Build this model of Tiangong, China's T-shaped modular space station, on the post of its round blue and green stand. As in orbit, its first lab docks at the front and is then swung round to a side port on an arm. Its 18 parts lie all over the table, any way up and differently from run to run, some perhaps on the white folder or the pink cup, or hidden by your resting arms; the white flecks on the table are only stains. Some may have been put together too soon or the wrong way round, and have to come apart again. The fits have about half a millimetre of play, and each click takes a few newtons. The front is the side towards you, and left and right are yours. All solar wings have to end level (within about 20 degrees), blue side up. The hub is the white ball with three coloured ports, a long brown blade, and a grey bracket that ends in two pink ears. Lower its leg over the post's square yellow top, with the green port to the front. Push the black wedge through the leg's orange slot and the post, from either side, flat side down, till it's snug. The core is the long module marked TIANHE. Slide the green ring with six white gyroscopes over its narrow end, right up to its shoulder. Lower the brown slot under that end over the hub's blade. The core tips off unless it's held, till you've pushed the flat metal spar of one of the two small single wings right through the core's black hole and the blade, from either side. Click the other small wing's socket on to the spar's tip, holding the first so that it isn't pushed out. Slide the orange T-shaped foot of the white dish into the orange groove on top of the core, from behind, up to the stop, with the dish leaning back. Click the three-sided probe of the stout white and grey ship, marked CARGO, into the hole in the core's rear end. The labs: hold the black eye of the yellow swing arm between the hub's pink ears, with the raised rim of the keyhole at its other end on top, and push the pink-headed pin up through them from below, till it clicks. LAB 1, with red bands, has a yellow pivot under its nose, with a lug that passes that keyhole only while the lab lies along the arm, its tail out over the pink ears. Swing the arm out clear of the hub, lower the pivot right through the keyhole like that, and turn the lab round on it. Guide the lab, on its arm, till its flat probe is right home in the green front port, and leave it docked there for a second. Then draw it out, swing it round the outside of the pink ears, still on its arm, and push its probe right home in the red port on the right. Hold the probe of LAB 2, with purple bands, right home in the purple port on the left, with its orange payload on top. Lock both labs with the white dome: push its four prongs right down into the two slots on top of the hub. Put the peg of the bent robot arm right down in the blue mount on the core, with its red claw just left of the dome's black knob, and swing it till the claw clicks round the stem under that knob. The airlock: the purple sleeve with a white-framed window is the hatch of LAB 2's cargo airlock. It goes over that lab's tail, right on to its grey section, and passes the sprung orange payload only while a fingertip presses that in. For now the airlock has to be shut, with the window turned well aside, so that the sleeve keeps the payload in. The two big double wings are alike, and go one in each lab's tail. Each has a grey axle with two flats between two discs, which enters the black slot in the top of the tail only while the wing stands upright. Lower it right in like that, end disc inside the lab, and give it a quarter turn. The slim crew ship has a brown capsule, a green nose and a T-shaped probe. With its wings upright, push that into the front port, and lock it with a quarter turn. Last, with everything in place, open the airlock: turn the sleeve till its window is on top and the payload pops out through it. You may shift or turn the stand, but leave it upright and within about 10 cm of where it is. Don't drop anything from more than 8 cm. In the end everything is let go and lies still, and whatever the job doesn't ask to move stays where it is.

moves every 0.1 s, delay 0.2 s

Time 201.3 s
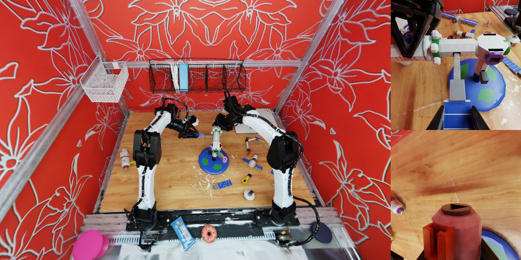C550 R536680407457583535587549490048 L507677388587549489487502401031

R493496495498499505490
R493496495498499505490 L500501501500499501490
R493496495498499505490
R493496495498499505490
R493496495498499505490 L501501500
R493496495498499505490
R493496495498499505490 L502501499
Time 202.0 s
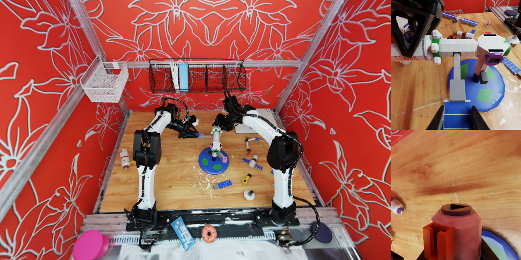C550 R536680407457583535587549490048 L507677388587549489488500401031

R493496495498499505490 L502502499
R493496495498499505490 L502502499
R493496495498499505490 L502501499
R493496495498499505490 L502501498
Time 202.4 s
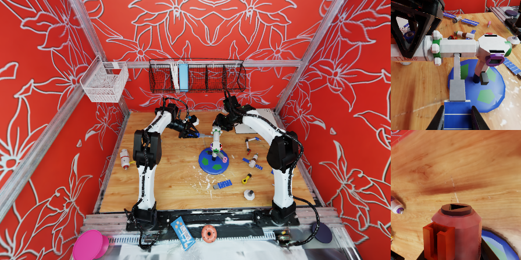C550 R536680407457583535587549490048 L508677388587549490488500401031

R493496495498499505490 L501501498
R493496495498499505490 L501501498
R493496495498499505490 L501501498
R493496495498499505490 L501501498
R493496495498499505490 L501501498
R493496495498499505490
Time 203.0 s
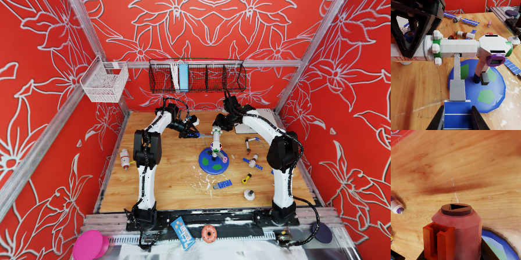C550 R536680407457583535587549490048 L508677388587549490488500401031

R493496495498499505490 L498499500
R493496495498499505490 L498499499
R493496495498499505490 L498499499
R493496495498499505490 L498499499
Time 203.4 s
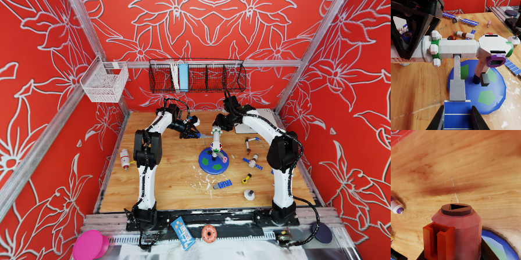C550 R536680407457583535587549490048 L509678388587549489488500401031

R493496495498499505490 L498499500
R493496495498499505490 L498499500
R493496495498499505490 L498499500
R493496495498499505490
R493496495498499505490
R493496495498499505490
R493496495498499505490
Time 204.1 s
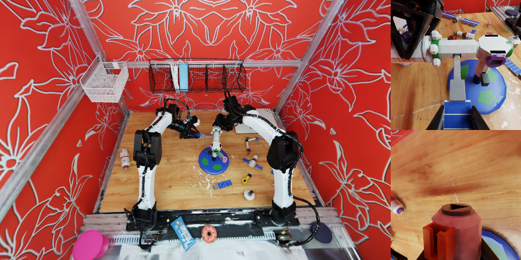C550 R536680407457583535587549490048 L509678388587549490488501401031

R493496495498499505490 L503499500
R493496495498499505490 L506499500500501500490
R493496495498499505490 L506500500
R493496495498499505490 L509499500
R493496495498499505490 L512499499
R493496495498499505490 L513499499
R493496495498499505490 L514500499
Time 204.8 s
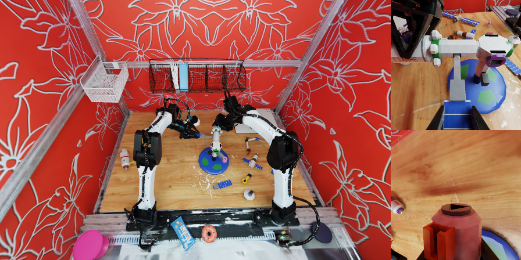C550 R536680407457583535587549490048 L509678388586549490488500401031

R493496495498499505490 L513500499
R493496495498499505490 L512500499
R493496495498499505490 L512500499
R493496495498499505490 L514501498
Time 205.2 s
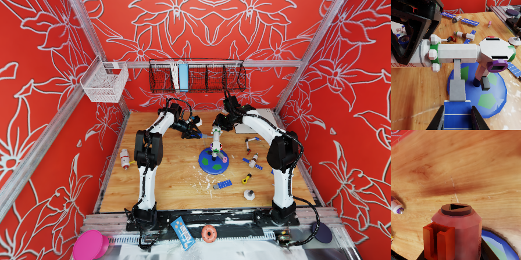C550 R536680407457583535587549490048 L511678388586550489488500401031

R493496495498499505490 L515501498
R492496495498498505490 L518501498501502497490
R492495495498498505490 L520501498501502497490
R492495495498498505490 L521501498501502497490
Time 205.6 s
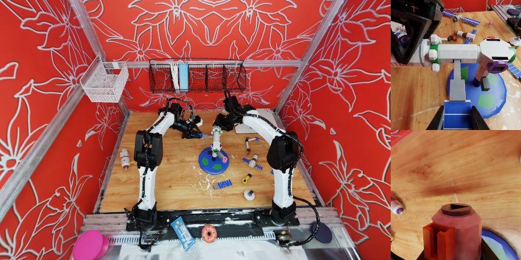C550 R536680407458584535587548490048 L512677387585551490489499401031

R491495495498498505490 L500500500500500500490
R490495495498498505490 L500500500
R490495495499498505490
R491495495499498505490
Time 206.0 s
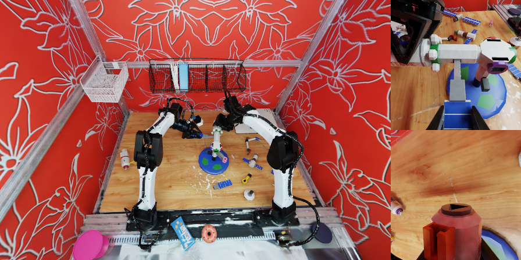C550 R537680407458584535587548489048 L512677387585552490489499401031

R494497499501499504490 L503501500500501499490
R497499503502499503490 L504501501501502498490
R499500505503500502490 L504502501501503497490
R500501507504500501490 L505502501501503497490
R500501508504500501490 L505502501501503497490
R500502507503500503490 L505502501500502497490
R499502506502500505490 L505502501500502497490
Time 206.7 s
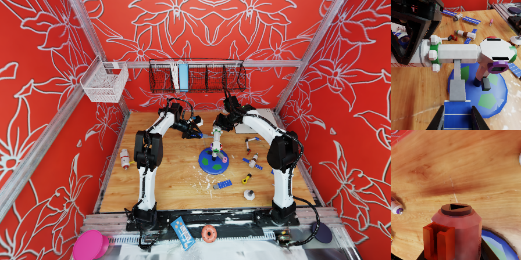C550 R537680407458584535587548489048 L512677388585552491489501401031

R500502507502500505490 L506502501499502497490
R500502508502500504490 L506502501499502497490
R500501507503500501490 L506502501499502497490
R500501507504500499490 L506502500499502497490
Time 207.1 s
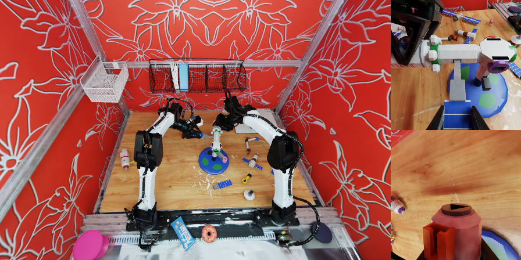C550 R536680407456583534586550489048 L512677388585552491488501401031

R500500507505500497490 L506502500499501497490
R500499506506501496490 L506502499499501497490
R500499505505501496490 L505501499
R500500505505501496490 L505501499
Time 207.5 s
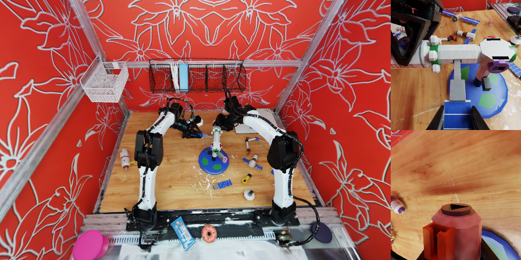C550 R536680407456583534586550490048 L512677388585552490488501401031

R501500505504501499490 L505501499
R501501505503501501490 L504501499
R501501506503500501490 L502501499
R501501507503500501490 L501501499
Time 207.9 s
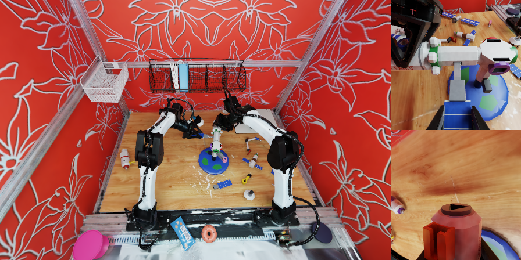C550 R536680407457583535586549490048 L513678388586550489487501401031

R501501506503500501490
R501501506503500501490
R500501506503500501490
R500501506503500501490
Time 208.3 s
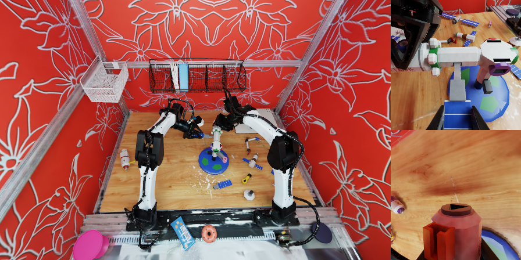C550 R536680407457583535586549490048 L513678388586550489487502401031

R500501506503500501490
R500501506503500501490
R500501506503500501490
R500501506503500501490
R500501506503500501490 L503500499
R500501506503500501490 L506500499
R500501506503500501490 L506500499
R500501506503500501490 L509500499
R500501506503500501490 L511500498
R500501506503500501490 L511500499
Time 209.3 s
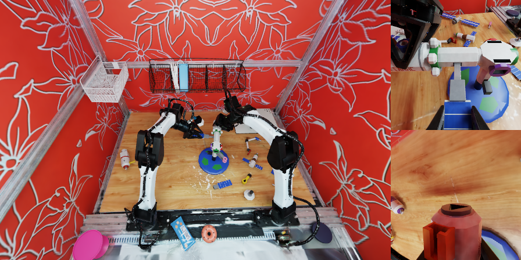C550 R537680407457583535586549490048 L514678388586550489487500401031

R499500506503500501490 L513499498
R499500506503500501490 L516499498
R499500506503500501490 L516499498
R499500506503499501490 L500500500500500500490
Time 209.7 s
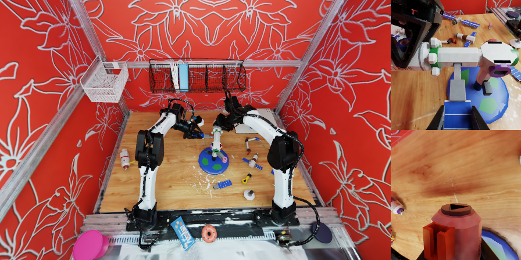C550 R537680407457583535586549489048 L514678388586549489488499401031

R498500506504499501490
R498500506504499501490 L500500499
R498500506503499501490
R500499509505500500490 L502499499502501501490
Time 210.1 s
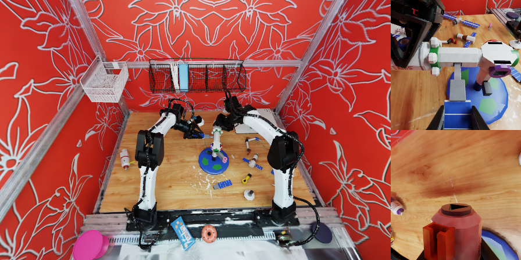C550 R537680407457583535586549489048 L514678388587549489488498401031

R502499512507500499490 L504498499503501501490
R502499512507500499490 L504498499503501501490
R501499511507500497490 L504499499503501501490
R500498511508500495490 L504499499503501501490
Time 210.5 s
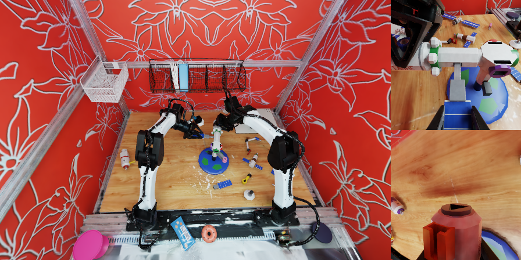C550 R537680407457583536586550489048 L514678388587549489488499401031

R500498510508500495490 L504499499503501501490
R501498509508500495490 L504499499503501501490
R501499509507500497490 L504499499503501501490
R501499509505500499490 L505499499503501501490
R501501510504500501490 L505499499503501502490
R500501511504500503490 L505499499503501502490
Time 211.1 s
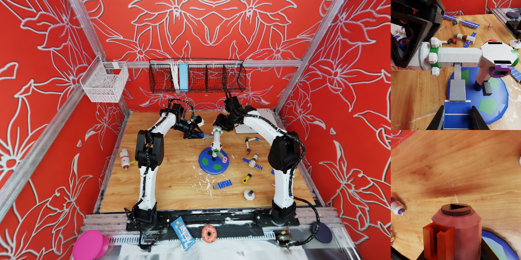C550 R537680407457583536586550489048 L514678388587549489488499401031

R500501512504500503490 L505499499503501502490
R500501512504499502490 L505499499503501502490
R500500512505499499490 L505499499
R500499512506499497490 L505499499
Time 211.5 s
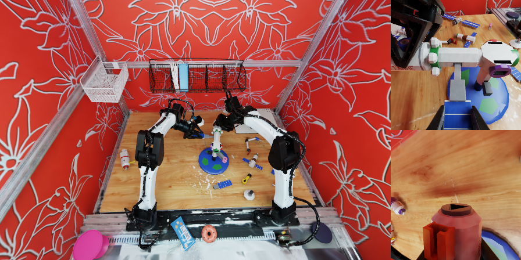C550 R537680407456582536586551489048 L514678388587549489488499401031

R500499511506500497490 L505499499
R500499511506500497490 L506498499
R500499511506500497490 L506499499
R500499511506500497490 L506499499
R500499511506500497490 L506499499
R500499510506500497490 L506499499
R500499510506500498490 L505499499
R500499510505500498490 L506499499
R500499510505500498490 L505498499
R500499510505500498490 L506498499
R500499510505500498490 L509499499
R500499510505500498490 L512499499503501501490
R500499510505500498490 L512499499503501501490
R500499510505500499490 L514499498503501501490
R500499510504500499490 L516499498503501501490
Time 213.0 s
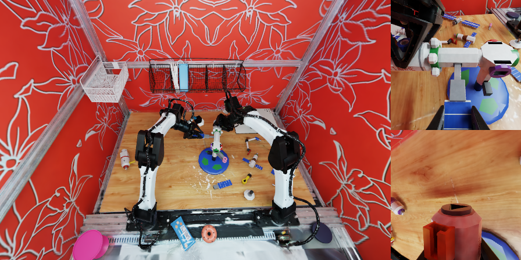C550 R537680407457582536586550490048 L514678388587549489488499401031

R501499509504500499490 L514499499503501501490
R501499509504500499490 L514499498503500502490
R501499509504500499490 L516499498504501502490
R501499509504500499490 L515499499504501502490
